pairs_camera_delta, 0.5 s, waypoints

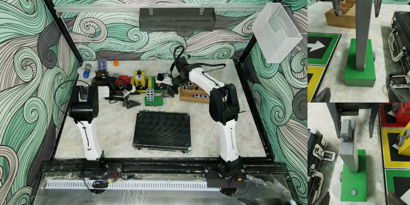R 46 -68 956, -73 40 55, -6 -84 53, 70. L -93 -23 995, 95 10 30, 8 85 -52, 71. Camera 888, -2 -52 -85

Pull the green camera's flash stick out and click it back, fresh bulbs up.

R: position x=-65 y=-1 z=-24 rotation rx=+0.8 ry=-2.0 rz=+0.5 | L: position x=+22 y=+6 z=+15 rotation rx=+0.9 ry=+0.2 rz=+0.6 grip=+1
